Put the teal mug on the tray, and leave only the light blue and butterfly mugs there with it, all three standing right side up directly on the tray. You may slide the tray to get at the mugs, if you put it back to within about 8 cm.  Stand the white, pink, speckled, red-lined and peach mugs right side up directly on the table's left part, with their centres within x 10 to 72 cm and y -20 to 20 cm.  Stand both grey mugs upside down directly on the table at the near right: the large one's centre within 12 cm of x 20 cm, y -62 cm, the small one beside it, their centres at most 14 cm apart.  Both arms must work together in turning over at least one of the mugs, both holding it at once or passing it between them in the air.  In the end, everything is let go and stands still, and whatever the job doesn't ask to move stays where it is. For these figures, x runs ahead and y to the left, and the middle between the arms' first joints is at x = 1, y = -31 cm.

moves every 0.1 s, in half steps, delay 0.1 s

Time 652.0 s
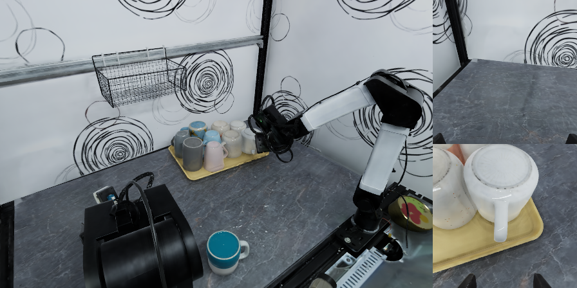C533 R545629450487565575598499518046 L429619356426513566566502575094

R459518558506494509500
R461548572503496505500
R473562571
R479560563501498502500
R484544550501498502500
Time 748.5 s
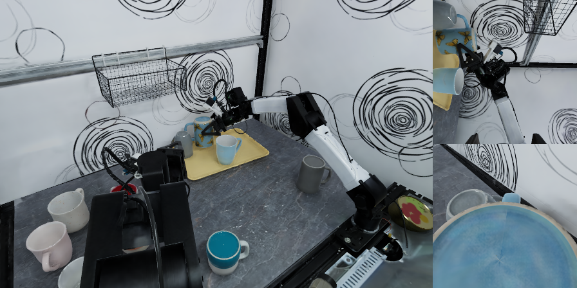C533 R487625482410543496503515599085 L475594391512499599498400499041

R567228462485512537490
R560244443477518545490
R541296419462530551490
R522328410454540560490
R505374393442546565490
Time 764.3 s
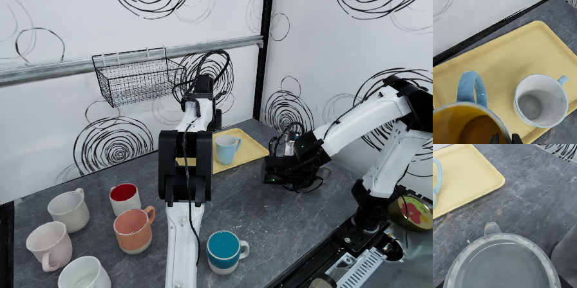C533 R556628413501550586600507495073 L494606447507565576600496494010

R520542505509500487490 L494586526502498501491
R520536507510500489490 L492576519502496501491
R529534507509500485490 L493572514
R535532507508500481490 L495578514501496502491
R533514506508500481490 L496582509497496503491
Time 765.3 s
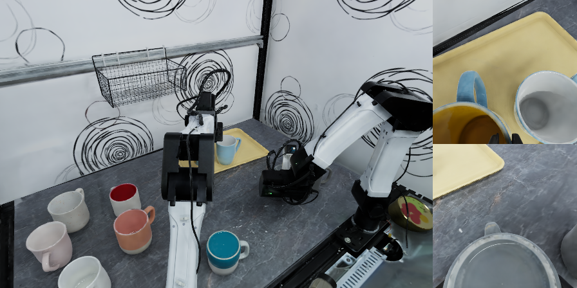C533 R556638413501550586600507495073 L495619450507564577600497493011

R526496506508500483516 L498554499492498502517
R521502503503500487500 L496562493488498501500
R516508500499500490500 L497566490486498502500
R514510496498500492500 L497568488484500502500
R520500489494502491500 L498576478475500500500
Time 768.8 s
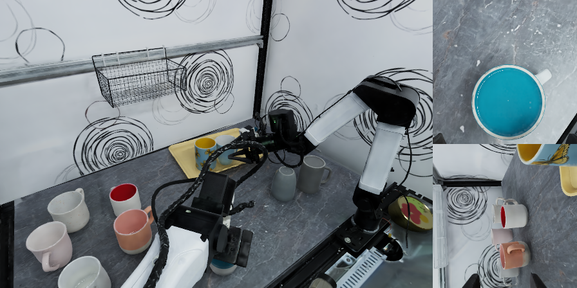C533 R509614418403523500523597505041 L503624340515584553596502471094

R495468497509496510500 L500506494
R498480499506498507500 L500504494
R498490501 L498502494
L499500496
R501504502
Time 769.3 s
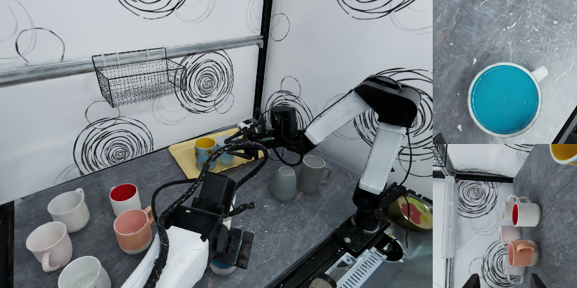C533 R508609417401516498516598511041 L503625339516584551595501469094

R501506502
R501506502
R501506502
R501506502
R501506502
R501506502
R501504502
R501504502
R501504502 L505506511508500498500
R501504502 L508514523515502496500
R501504502 L507554521514502496500
R501504502 L503594512506502498500
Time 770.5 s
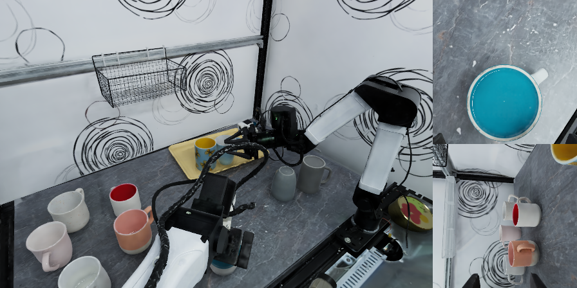C533 R508608417401516498516598511041 L504626340516583553595501469094

L504592514
L506568523504500499500
L513524550509498496500
L517494566513498495500
L516488562511498495500
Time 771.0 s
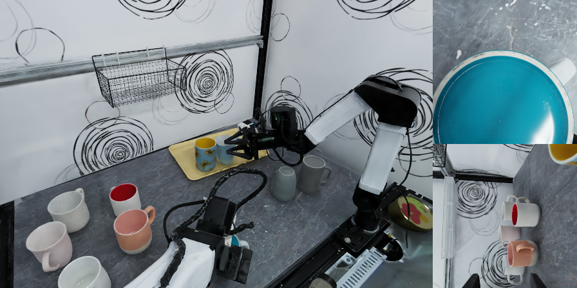C533 R508609417401516498516598511041 L504642341516586549595501468094

L515480558512496497500
L506490531506496498500
L497502505500496500500
L495504497
L497502497
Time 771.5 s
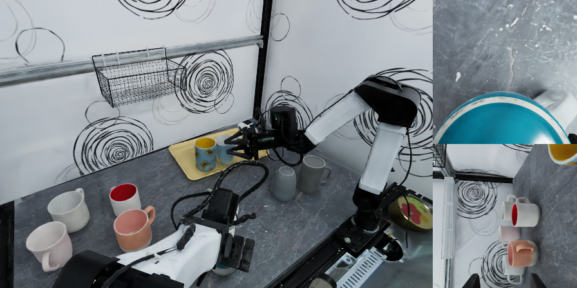C533 R508609417401517498516598511041 L506642347516585550595501468094

L497502497499498498460
L497502497499498498460
L497502497499498498460
L497502497499498498460
L497502497499498498460
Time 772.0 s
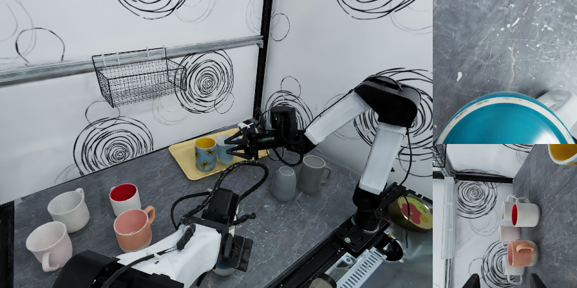C533 R508609417401517498516598511041 L506642347515585550595502468086

R500492500498500499500 L501486489497500495490
R500482500497500497500 L508468481494502491490
R500472500 L516430504497494466490
R501462498500500500500 L524394537505484439490
R503474497 L515360597523472415490
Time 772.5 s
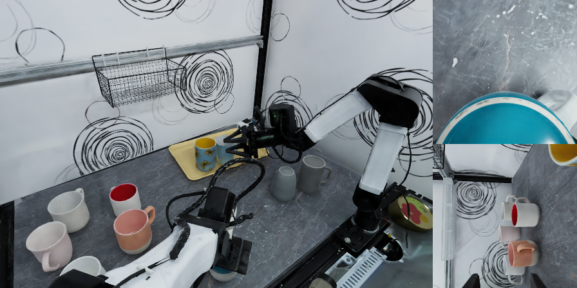C533 R508607418402518498518598509041 L505639344520587546595493471086

R505492497 L509342638536468402490
R505502497 L495344656542468398490
R505504497 L486346667542470398490
R505502497 L478344671544472400490
R505502497 L473336672547472401490
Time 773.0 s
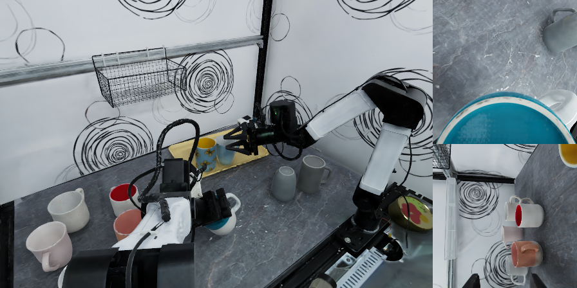C533 R507605418402517498517598510041 L499623365543565563583444500086

R505502497 L468334670549472402490
R505504495 L464330662551470404490
R505502495 L456336656552464406490
R505504495 L448340650552458408490
R503502495 L456354631549462419490
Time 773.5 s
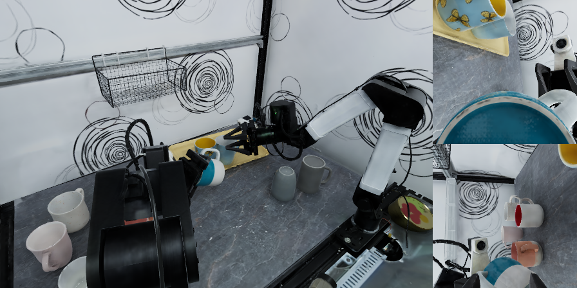C533 R508605418402517498517598510041 L490612394548531582536408514086

R503500497 L464364615548466430490
L480382584544478453490
L491398560540486473490
L504412530535496491490
L509424512531502500490
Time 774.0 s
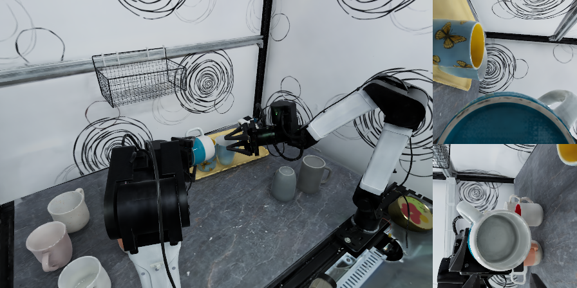C533 R508605417402517498517598510041 L483608410536512592499401513086

L508426508530504505490
L508426508531504506490
L508426508531504506490
L510426508531504506490
L510426508531504506490
L510426508531504506490
L508428508529504507490
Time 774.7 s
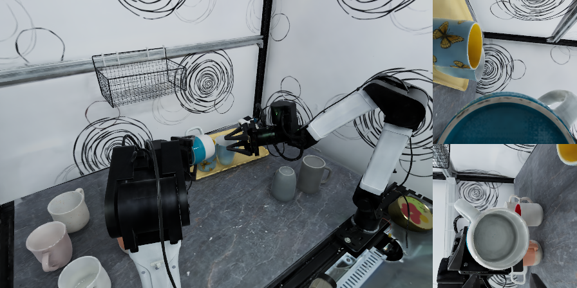C533 R508605417402517498517598510041 L483607410536510593497401512086

L508434508526504506490
L505446505524502504490
L504460501518502504490
L502476499511500503490
L500488500
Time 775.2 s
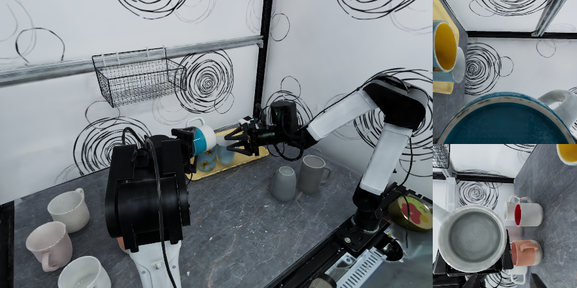C533 R508605417402517498517598510041 L484600412538501592500400501086

L498494501
hold
hold
hold
R482494509501504504500
R465486517500510506500
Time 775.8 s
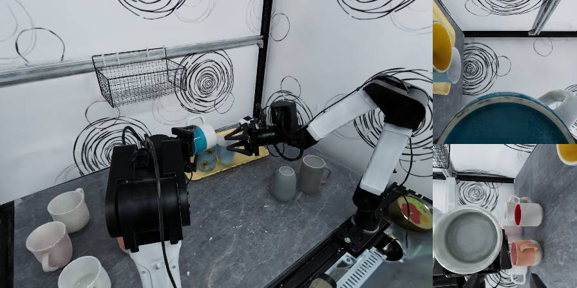C533 R508605417402517498517598510041 L484599412538500592500400500086

R438490516500510506500
R417492513500508506500
R408494505499504504500
R412496504
R431500504499502502500
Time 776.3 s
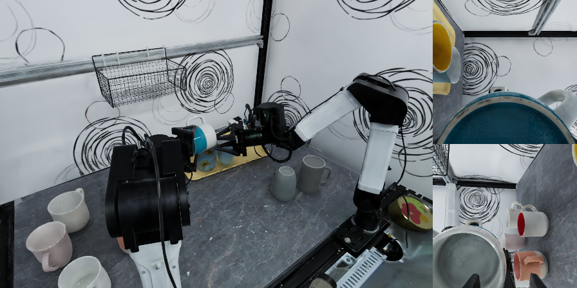C533 R497606418401516501516598509041 L484599412538500592500400500086

R442508501498500501500
R468510498499498498500
R483506492501494498500
R491500490502494499460
R491500490502494499460
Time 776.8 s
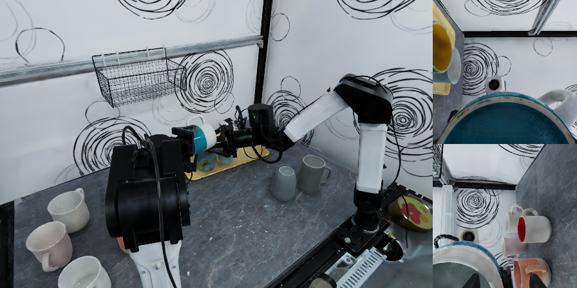C533 R491607419401516501516598509029 L484599412538500592501400500086

R491502490502494499482
R491506490501496498489 L499494498
R491506490501496498489 L500494500
R492506492501496498489 L500494500
R492506492 L500494500502500499514
R492506492 L500496500502500499509
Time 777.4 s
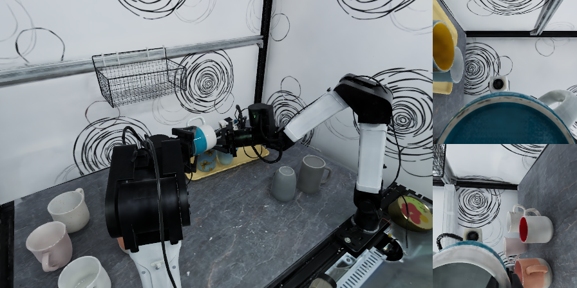C533 R491606419401516500516598510012 L484599412538501592501400501086

R494508491 L502496499502500499508
R496504493
R498504492
R498506494
R519518495497492490490 L498500484502506501500
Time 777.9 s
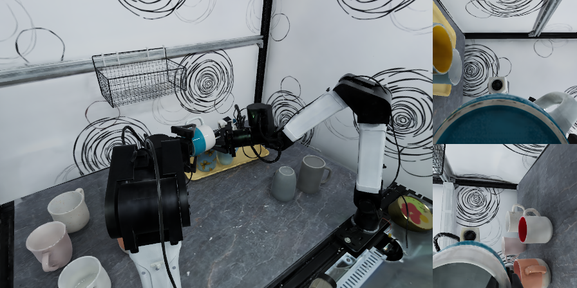C533 R490606418401516500516598512012 L484599412537500593501400500094

R540532494498488484490 L494500469505512505500
R566528516508486469490 L465500445505514503500
R590522543517490454490 L437498424504514501500
R611516587528500441490 L400490417504504501500
R626518626540514430490 L381488415505496503500
R631526648547514419490 L410522433494496500500
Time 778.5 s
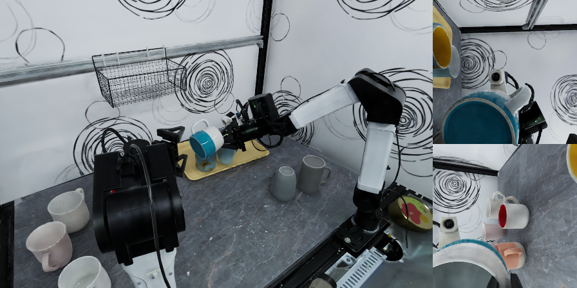C533 R500610423407537494535591522011 L473593402542494591503400492095

R625508647555506417490 L449578455475500490500
R619486657561498416490 L475608484464500482500
R621488665562498412490 L486608502462498481500
R627490671561500408490 L491606504462498481500
R630482673561500408490 L489604505462498481500
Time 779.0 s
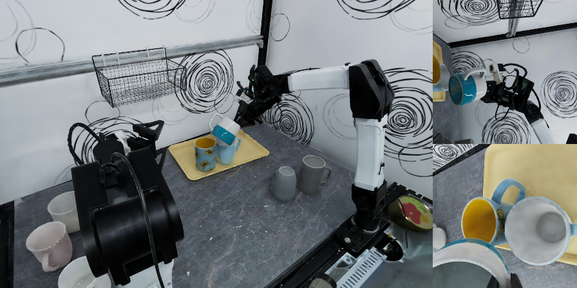C533 R519610458440578519575546547011 L464586396540489591508402484095

R622474681564502411490 L489604505464498480500
R615466687567506414490 L489604505464498480500
R589482690571512430490 L489604505464498480500
R564494690573516446490 L489604505464498480500
R530530624552518476490 L490596503466498482500
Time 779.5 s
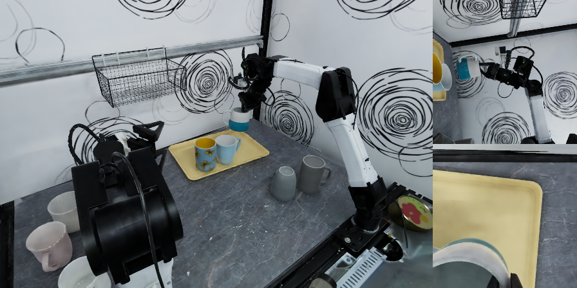C533 R530611488476585546582492557011 L464588396540490591507401486095

R500546572536520503490 L494578500471498485500
R499562537521516511490 L495550497479498489500
R499564529516512512490 L498528499486498495500
R499524535518510514490 L498516499493498498500
R501506543521510515490 L498508499
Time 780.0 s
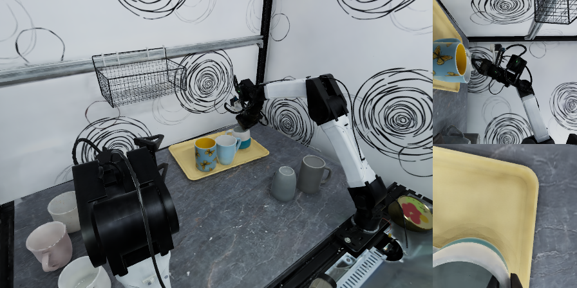C533 R532635493486586550580480556011 L463599396539500592500400499095

R505500542518510514490 L498500501
R509506535515510511490 L498496501
R517516527510510506490 L500496500
R523526519505510503490 L500496500
R526516514502510501490 L500496500
